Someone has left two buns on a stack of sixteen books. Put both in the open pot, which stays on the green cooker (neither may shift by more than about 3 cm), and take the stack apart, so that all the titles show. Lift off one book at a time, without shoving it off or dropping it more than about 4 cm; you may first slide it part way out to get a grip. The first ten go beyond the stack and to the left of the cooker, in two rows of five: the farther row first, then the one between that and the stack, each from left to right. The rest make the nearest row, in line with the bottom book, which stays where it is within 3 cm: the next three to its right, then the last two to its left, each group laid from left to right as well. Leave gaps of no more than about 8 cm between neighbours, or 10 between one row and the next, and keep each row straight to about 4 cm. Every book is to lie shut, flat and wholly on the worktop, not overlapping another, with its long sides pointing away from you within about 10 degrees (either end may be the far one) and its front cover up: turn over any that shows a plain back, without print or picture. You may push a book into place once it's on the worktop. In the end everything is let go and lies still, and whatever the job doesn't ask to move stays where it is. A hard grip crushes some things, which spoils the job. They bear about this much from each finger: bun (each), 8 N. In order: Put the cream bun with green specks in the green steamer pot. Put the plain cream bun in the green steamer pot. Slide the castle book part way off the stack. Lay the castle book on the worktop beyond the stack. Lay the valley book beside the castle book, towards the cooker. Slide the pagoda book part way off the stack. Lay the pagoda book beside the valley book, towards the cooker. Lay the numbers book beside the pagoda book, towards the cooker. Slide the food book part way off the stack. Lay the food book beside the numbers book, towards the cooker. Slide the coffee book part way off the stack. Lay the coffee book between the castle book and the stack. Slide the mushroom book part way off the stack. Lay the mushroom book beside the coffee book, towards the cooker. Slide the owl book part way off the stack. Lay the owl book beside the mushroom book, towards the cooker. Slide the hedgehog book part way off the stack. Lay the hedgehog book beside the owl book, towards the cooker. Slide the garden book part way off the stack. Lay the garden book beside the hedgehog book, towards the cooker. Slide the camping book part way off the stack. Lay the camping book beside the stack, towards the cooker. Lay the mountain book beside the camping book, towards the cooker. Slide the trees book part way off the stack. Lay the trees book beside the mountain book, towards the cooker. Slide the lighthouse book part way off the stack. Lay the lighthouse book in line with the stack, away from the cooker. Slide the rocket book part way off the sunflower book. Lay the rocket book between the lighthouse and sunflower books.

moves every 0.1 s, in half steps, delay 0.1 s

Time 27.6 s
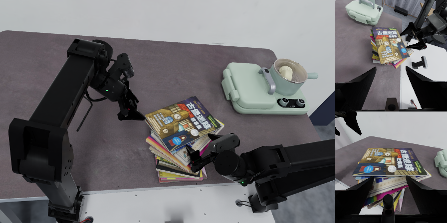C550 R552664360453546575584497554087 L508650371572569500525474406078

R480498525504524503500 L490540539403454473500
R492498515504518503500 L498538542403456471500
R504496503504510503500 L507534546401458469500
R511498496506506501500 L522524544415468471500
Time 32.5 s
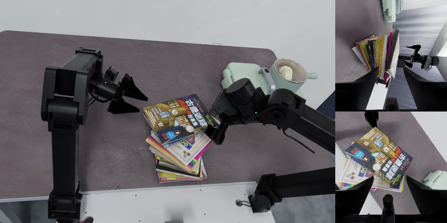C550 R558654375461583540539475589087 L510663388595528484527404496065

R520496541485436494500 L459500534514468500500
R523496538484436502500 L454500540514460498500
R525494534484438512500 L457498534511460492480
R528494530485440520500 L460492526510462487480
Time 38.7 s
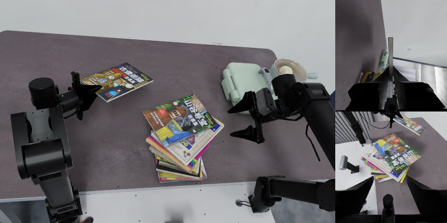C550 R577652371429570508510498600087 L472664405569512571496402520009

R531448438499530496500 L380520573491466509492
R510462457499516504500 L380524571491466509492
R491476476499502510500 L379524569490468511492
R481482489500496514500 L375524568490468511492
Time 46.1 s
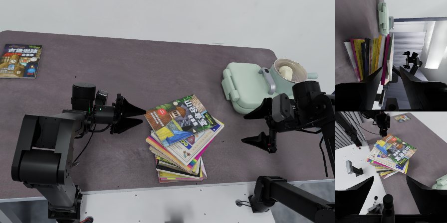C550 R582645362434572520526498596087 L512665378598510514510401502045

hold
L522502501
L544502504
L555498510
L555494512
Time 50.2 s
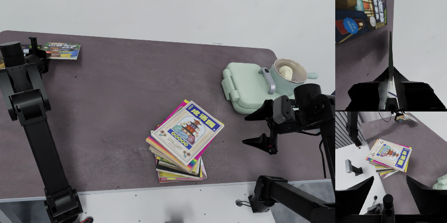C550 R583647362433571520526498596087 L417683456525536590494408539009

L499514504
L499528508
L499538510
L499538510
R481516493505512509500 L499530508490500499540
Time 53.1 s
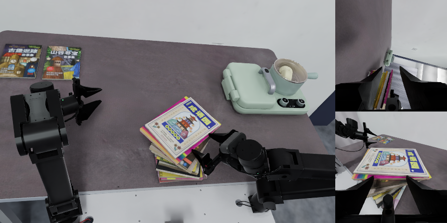C550 R555668362436545562569498572087 L476675403577514562498403525045

R482496524504516503500 L598480399519530497500
R494496513504512503500 L598480401521532497500
R506494503502508502500 L598480401519532497500
R512498500502506502500 L581482417514526498500
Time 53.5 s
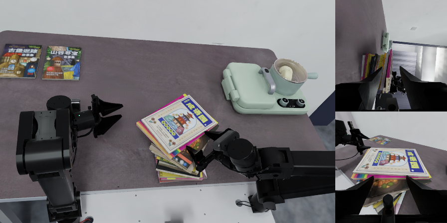C550 R552669364440545566573497569087 L496669384590504544500400508045

R512496500503506505500 L565484433510520498500
R508494503503506505500 L534498465502508498500
R505492505503506505500 L510506489
R503492507501506504500 L498512502492494499500
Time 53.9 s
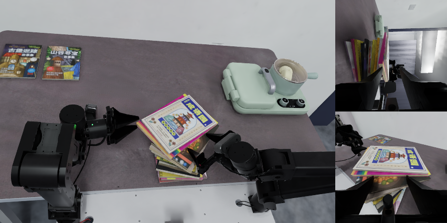C550 R554669363440545566573497569087 L507665373595499530500400497045

R503490507501506504500 L498512502490494499500
R503490507504506503500 L498512502490494499500
R501490506503506505500 L498508502492496499500
R501490504501504504500 L500506500
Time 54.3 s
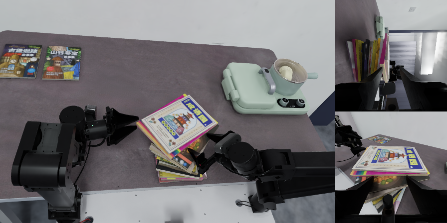C550 R554669363441545567573497568087 L507666373595500532500400500045

R500492502
R500494502
hold
hold
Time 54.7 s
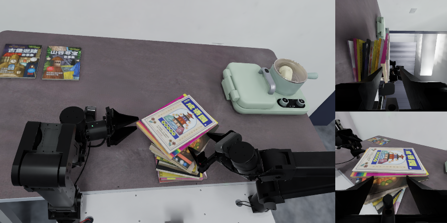C550 R554669363441544567574497567087 L507666373594500533499400501045

hold
R500490500 L479502505498498500500
R500482498 L458504512498494500500
R498488500500504498500 L453502533502494502500
R494500499500506498500 L457496556508496503500
R492506499500508498500 L485494558506502501500
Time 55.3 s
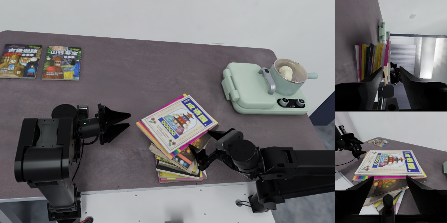C550 R554665363441543568575498566087 L501667376593500536499400503045

R492504499500508500500 L513494546504510501500
R489500504500506500500 L517494523502510500500
R488500512 L507496507
R486500514500502502500
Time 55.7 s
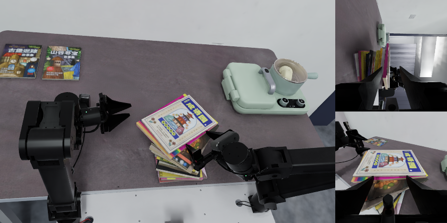C550 R552666364445544571578497562087 L500666385594500534500400502045

R484500510500502500500
R485502508
R489504508500504498500
R493504503
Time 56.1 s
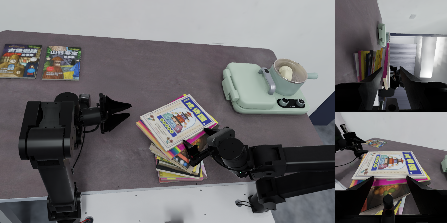C550 R549666366447543573580498560087 L500666385594500534500400502045

R498504502
R500504500
R502504500
R502504500
R502504500
R502504500
R502504500
R502504500
R502504500
R500504500
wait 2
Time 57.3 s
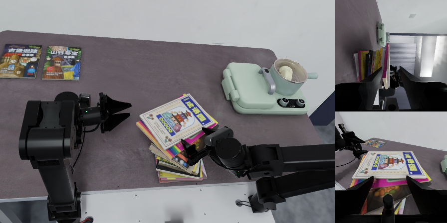C550 R548666367447543573581497559087 L500666385594500533500400502045

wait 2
R495504503
R491506509500504500500
R484502514500506500500
R479498517500510502500
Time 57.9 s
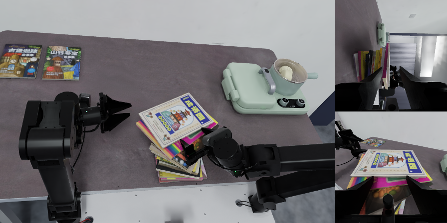C550 R548667368449544574581496558087 L500666385594500533500400502045

R477496519500510502500
R477496519499510504500
R489498508497506504500
R499498496
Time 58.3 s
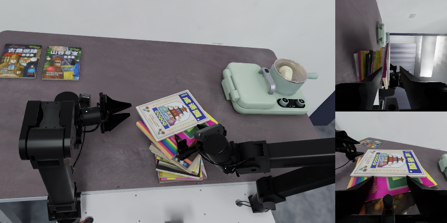C550 R544667371454544577585496553087 L500666385594500533500400502045

R503504490
R502508488
R499506492
R499506494
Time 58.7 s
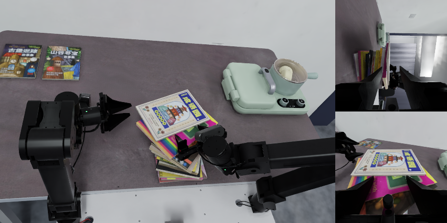C550 R545668371455543578586498551087 L500666385594500533500400502045

R499506494
R499506494
R497506493
R497506493
R497506493
R499504496
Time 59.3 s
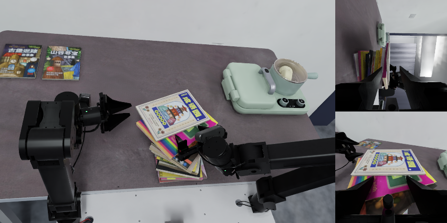C550 R545668370455543578586498551087 L500666385594500533500400502045

R499504496
R499504496
R499504496
R499504496
R498504498
R496504497
R496504497
R498504498
R498504498
R498504498
R498504498 L519502509500500502500
R498504498 L538502518499500506500
R498504498 L547504523497500508500
R498504498 L545506525497498508500
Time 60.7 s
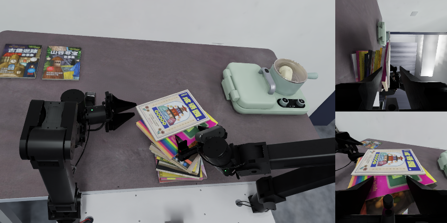C550 R545668370455543578586498551087 L505666387595502531502400502045

R498504498 L545506525497498508500
R498504498 L545504525499498508500
R498504498 L526506516500498500460
R498504498 L505508509501498494460
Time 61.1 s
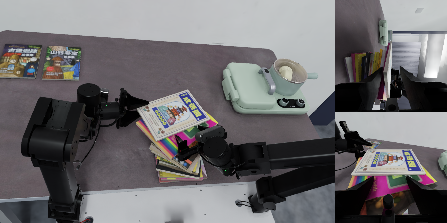C550 R545668370455543578586498551087 L514667391595507530506400503038

R498504498 L497504504503498490469
R498504498 L496500501504498488489
R501492490 L482472497501498492492
R507480483 L466442495499498496492
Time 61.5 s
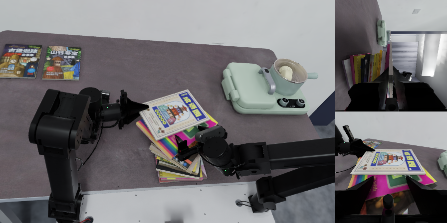C550 R545668370454543578586498551087 L514668391595502531501400501009

R533468483497486495500 L445460544492478499492
R562460493497476491500 L429496595482456499492
R574452503499472490500 L417522625475440502492
R574456503502470488500 L412524628479438505492
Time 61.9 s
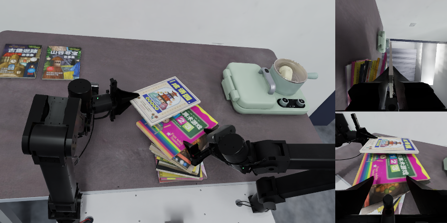C550 R552665365445551566577499564087 L503664401589504546500400509009

R573454501502468488500 L413526623481444505492
R573450501502468488500 L411528620483446508492
R573452501502466488500 L410528618484446510492
R571454498504464488500 L406526615486448512492
